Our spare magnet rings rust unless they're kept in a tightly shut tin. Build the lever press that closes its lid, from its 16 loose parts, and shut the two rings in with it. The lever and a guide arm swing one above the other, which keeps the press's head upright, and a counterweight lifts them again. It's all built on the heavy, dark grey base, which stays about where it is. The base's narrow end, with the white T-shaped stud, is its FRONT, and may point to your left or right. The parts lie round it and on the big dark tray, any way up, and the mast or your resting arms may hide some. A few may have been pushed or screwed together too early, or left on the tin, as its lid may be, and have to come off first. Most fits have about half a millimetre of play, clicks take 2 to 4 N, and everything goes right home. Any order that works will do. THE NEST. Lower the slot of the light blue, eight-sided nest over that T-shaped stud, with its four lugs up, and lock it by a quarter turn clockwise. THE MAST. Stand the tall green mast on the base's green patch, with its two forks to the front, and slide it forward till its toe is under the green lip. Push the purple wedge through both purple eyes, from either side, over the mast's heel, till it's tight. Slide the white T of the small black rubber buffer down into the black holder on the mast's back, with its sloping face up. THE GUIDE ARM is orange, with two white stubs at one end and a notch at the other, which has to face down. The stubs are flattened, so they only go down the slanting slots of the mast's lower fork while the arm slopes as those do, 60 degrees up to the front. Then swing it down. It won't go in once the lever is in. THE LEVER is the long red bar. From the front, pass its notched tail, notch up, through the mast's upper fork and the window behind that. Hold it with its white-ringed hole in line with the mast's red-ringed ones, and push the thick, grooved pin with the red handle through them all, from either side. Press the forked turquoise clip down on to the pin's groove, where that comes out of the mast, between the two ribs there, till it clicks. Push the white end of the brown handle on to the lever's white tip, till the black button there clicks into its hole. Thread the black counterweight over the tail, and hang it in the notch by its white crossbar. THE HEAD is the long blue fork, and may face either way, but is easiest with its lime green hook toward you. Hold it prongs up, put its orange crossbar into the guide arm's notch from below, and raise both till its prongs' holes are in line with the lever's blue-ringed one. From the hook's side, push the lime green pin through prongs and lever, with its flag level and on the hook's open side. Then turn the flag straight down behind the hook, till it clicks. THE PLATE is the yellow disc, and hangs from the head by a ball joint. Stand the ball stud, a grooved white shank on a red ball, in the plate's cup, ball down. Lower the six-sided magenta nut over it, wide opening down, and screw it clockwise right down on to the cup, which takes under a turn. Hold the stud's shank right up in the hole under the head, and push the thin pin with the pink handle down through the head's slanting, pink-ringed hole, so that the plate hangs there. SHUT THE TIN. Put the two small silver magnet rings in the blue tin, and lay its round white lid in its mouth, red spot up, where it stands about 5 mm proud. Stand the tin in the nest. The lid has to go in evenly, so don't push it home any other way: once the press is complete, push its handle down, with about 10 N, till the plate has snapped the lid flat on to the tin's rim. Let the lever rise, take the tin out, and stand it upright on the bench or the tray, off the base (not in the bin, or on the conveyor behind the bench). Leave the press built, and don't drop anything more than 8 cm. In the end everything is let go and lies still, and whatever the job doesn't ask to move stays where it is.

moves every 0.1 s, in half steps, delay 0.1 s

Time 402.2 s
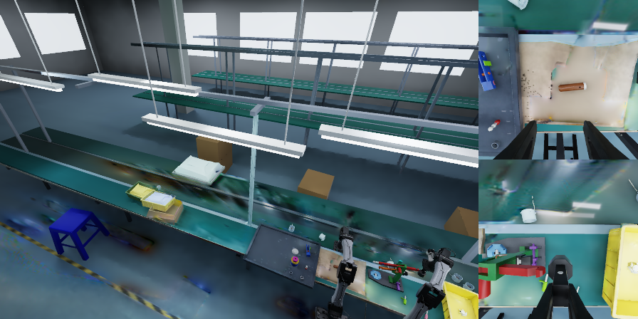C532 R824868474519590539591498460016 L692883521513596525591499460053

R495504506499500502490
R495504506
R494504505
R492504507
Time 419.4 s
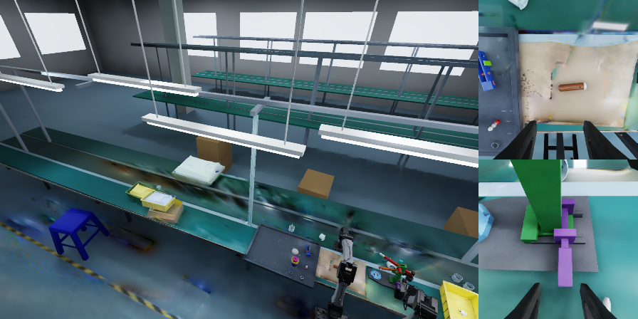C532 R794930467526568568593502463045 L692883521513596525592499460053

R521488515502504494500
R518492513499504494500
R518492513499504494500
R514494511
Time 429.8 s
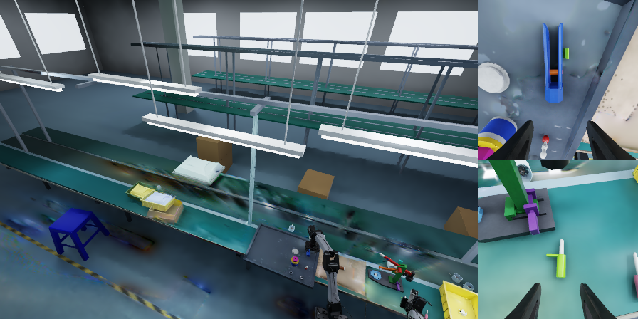C532 R793920444544566561582499443045 L647912541502599510598500479060

R498530489491504508500 L488536506
R498528493492504507500 L489534504499502502500
R498526493494502508500 L492532504
R499518494495502506500 L491526506
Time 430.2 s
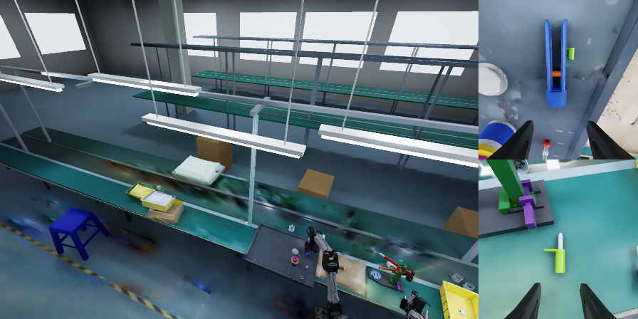C532 R792923443543568559581499441045 L646915541502600509598500480060

R500512497 L492522504
R498510499 L492520504
R501508498 L492520504
R500508497 L492518504
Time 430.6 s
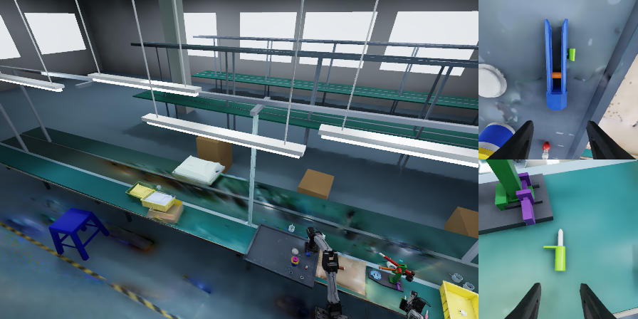C532 R792924443542570558581500441045 L646916541502600509598500480060

R500508497 L492518504
R500506500 L493516502
L494510501
L499504502
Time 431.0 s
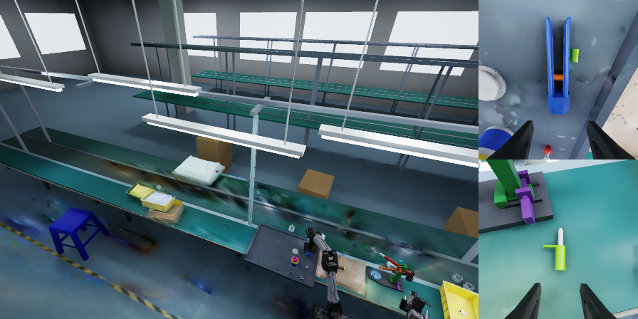C532 R792925442542570558581500441045 L645918541502600509598500479060

hold
R502496501
R502496501
R502496501
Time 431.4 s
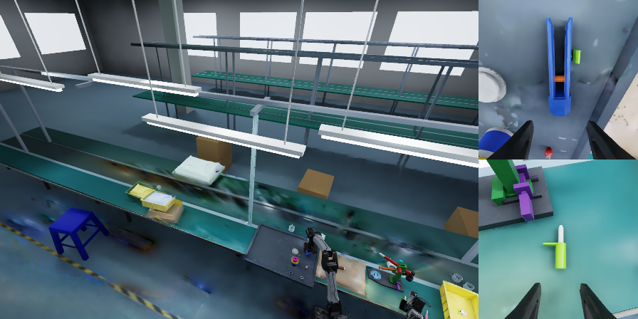C532 R792926442541571557581501441045 L645918542502600509598500479060

R502496501
R502496501
R502496501
R505498504 L502504501
R507500508501502498500 L500510503
R508504509 L502516504
R507508510 L502522504
R507508510 L505522504
R506508509 L504520505
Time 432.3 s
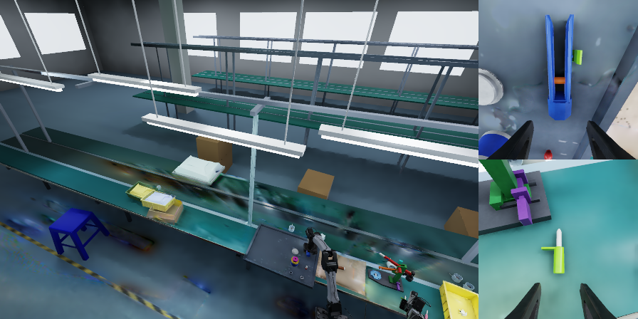C532 R793927443542571557580501440045 L645920542502600509598500479060

R507508510 L505518506
R507508510 L507518508
R506510509 L505520506
R506508509 L505520506
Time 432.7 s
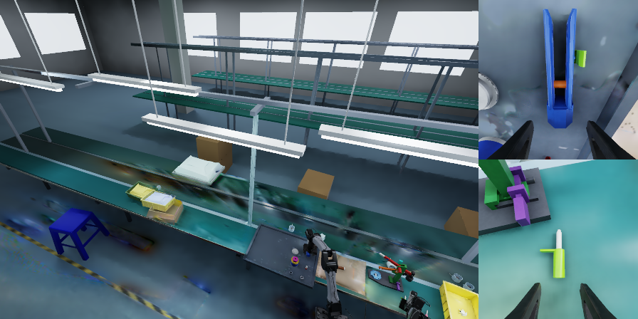C532 R794928444542571557580501440045 L645923542502600508598500479060

R506508509501500498500 L504520505
R506510509 L505520506
R506510509 L504520505
R503512510 L504520505500498500500
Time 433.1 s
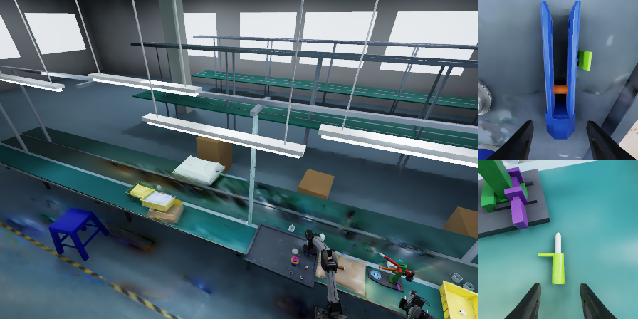C532 R795929445542570557580501440045 L645926542502600508598500479060

R503512510 L504514505
R506512509500500497500 L504508505
R506512509 L504502505
R506510509 L504500505
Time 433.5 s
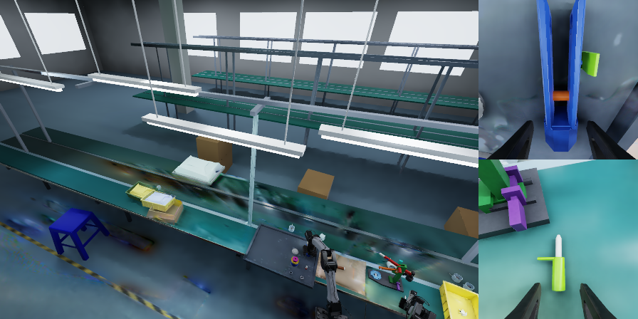C532 R796930447542570557580501440045 L645928542502600508598500479060

R504512508 L505500504
R502514507 L504498505
R499512504 L502498504
R499510502
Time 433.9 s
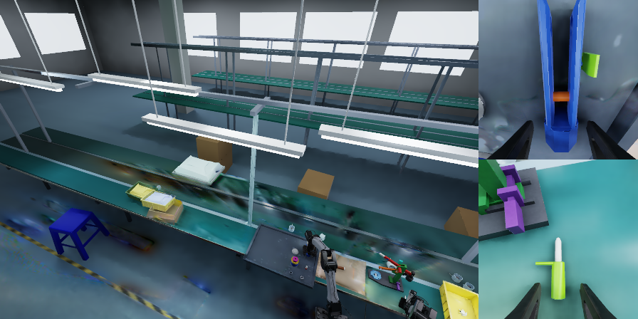C532 R797932448543570557580501440045 L645928542502600508598500479060

R498508499
R495510496
R494512495 L502498504
R494512495 L502498504
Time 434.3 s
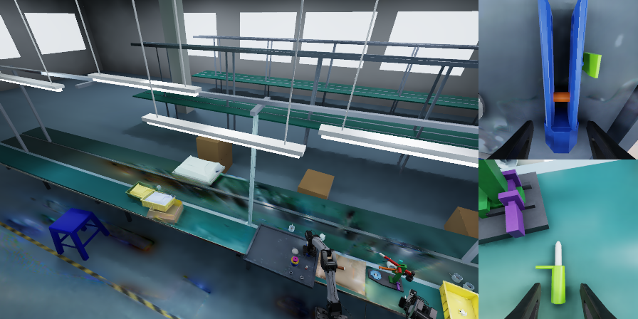C532 R797931449544569558580500440045 L645928542502600508598500479060

R494512495 L502496504
R494510495 L502496504
R495508496 L502496504
R497504498 L502496504
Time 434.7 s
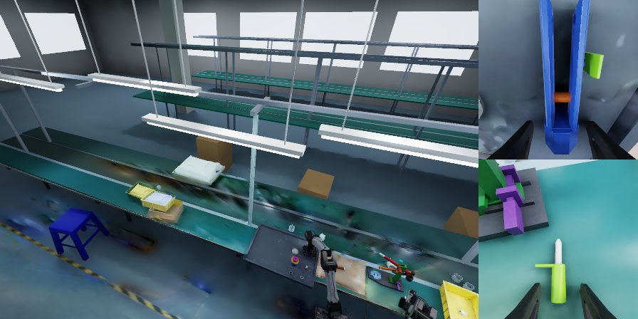C532 R797932448543570557580500440045 L645929542502600508598499480060

L500496503
L500496503
L500496503
L500496503
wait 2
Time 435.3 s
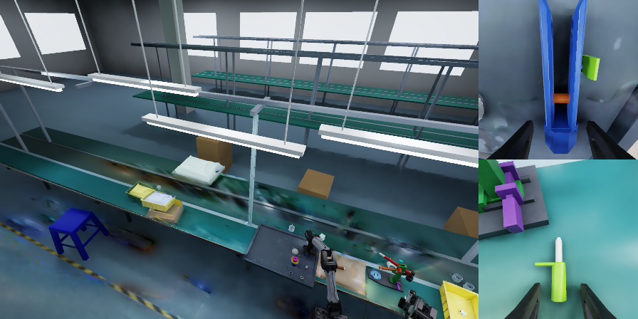C532 R797933448543570557580500440045 L645928543502600508598500480060

R498500499499500502460 L501500498500502500460
R498500499499500502460 L500500497500502500460
R498500499499500502476 L500500497500502500460
R498500499499500502487 L501500498500502500472
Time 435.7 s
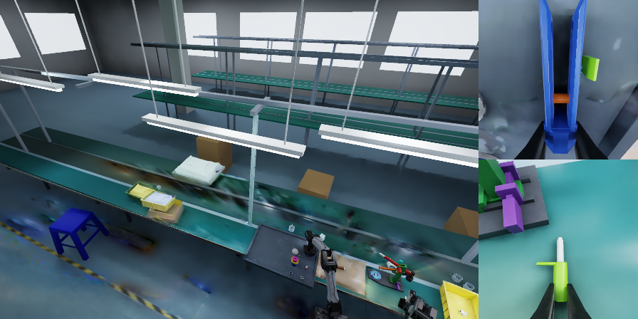C532 R797933448543570557580500440014 L645928543502600508598500480029

R498500499499500502487 L500500497500500500472
R498500499499500502487 L498500499500500500472
hold
hold
hold
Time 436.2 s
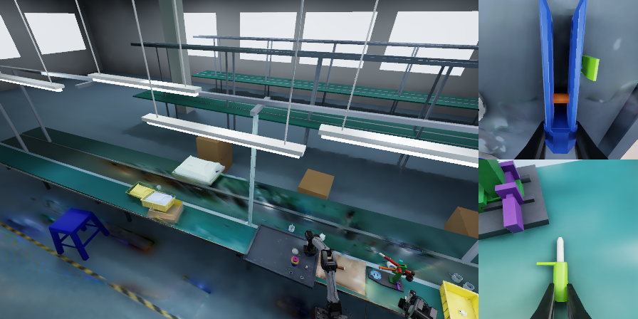C532 R797933448543570557580500440014 L645928543502600508598500480029

hold
hold
R498498499 L500494497
R497496498 L501490496497500500490
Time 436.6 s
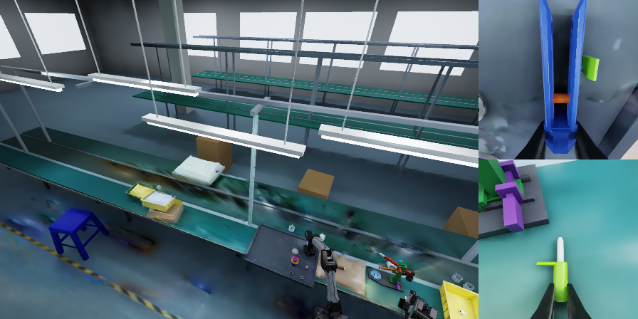C532 R796933448543570557580500440014 L645928543502600508598500480029

R497492498 L502482494
R500488500 L502474494
R503484502500500500490 L508462496500502497490
R504480505 L513450500499502494490
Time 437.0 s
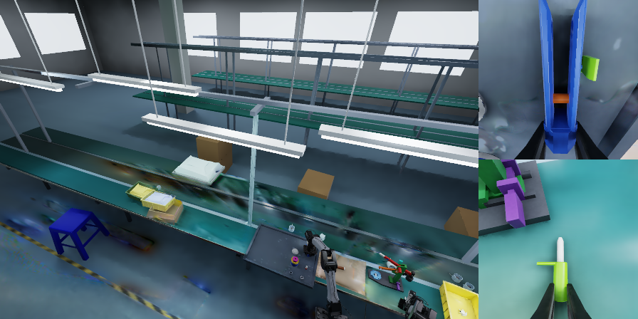C532 R795932447542572556580501440014 L645928542502600508598500480029

R506472512504498501490 L532430507506508489490
R505468516506498502490 L549418511511512486490
R507452525515496503490 L574420507514520478490
R507440535523494502490 L591414508517526473490
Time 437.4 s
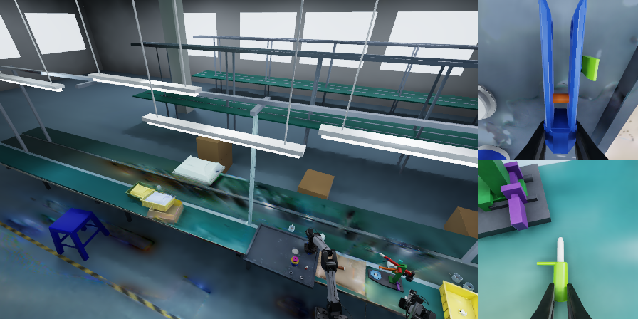C532 R795930447541572556580501440014 L648923545504599510597499477029

R504436538528492503490 L590410509520526473490
R497436545534486508490 L593410509523530469490
R488438546539484511490 L598416508525532466490
R488446543537484510490 L582428506523528469490
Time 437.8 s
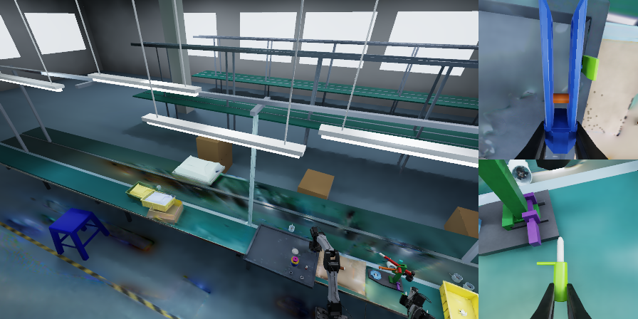C532 R795922451538567564581509443014 L660917546515598514594491466029

R480446547542480511490 L590436502524532468490
R476442549546476512490 L597444500525534466490
R484444545541478505490 L582450501521530471490
R477444545542476506490 L589448501524532468490
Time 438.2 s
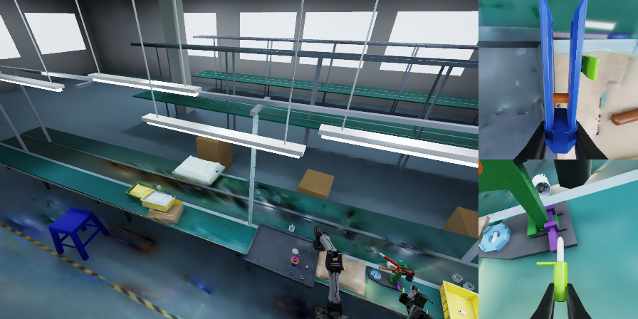C532 R792918455528560575584523450014 L671914545528594518587483454029

R468446543546472509490 L594446500528536466490
R474456535540476507490 L577448497524530471490
R466462529538472509490 L587446497527534467490
R457460528540468512490 L595444496529538464490
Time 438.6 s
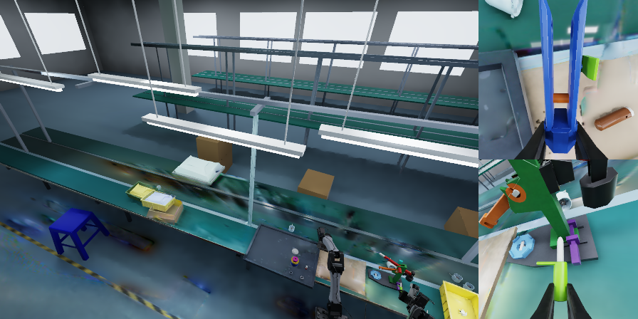C532 R788913460517549586586535463014 L682913545539590518578478442029

R454458526541466515490 L606446488530542460490
R452458522541464515490 L612446483531546458490
R458460516538466513490 L613444482533546455490
R462462511534468511490 L611444480534546453490
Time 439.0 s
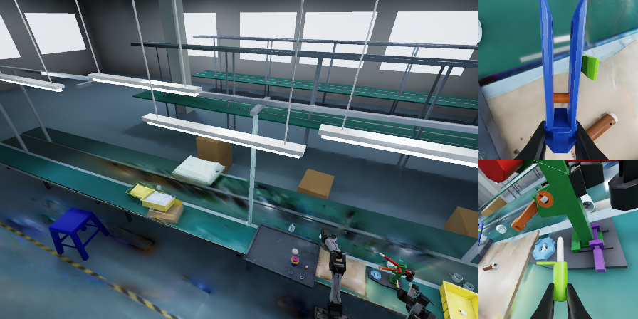C532 R783910463502537593585548479014 L695913542554583517564473428029

R467464508530472507490 L608442478534546453490
R470466503526474505490 L607442477534548453490
R474472501524478505490 L606442471536548452490
R478478499521480505490 L604448467534548451490
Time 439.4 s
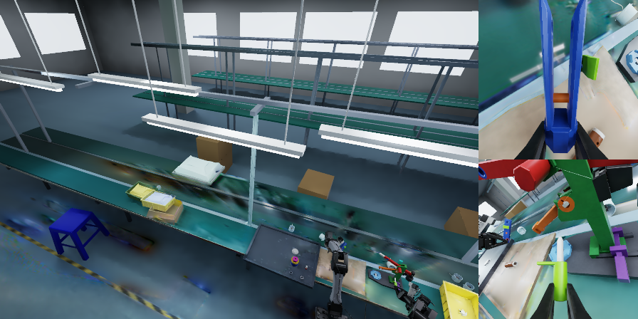C532 R780907465491527596583555493014 L709913538569571512544472415029

R480480497519480504490 L601456460531548451490
R484480495518482503490 L600458459531548451490
R485482497516484502490 L599466454530548450490
R488482496514484501490 L595478448527548450490
